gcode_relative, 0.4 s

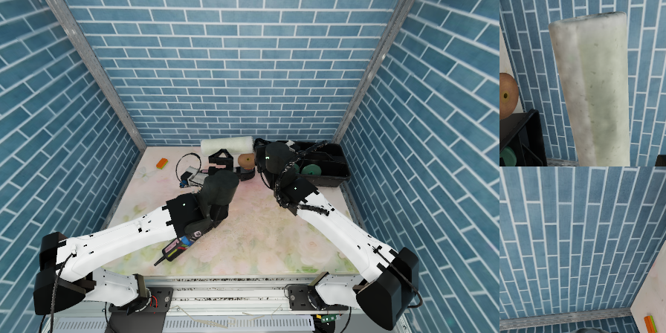R 407 -97 365, 96 24 -16, -14 -10 -99, 25. L 328 18 352, 98 0 -18, 18 -4 98, 92. Camera -55 -56 798, 64 -2 -77, -1 -100 1

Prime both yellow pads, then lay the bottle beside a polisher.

T1 G91 G1 X0.0 Y0.4 Z0.1 A0.0 B0.0 C0.0 S0.0
T2 G91 G1 X50.3 Y-5.8 Z0.8 A-4.5 B-1.7 C-0.1 S92.8
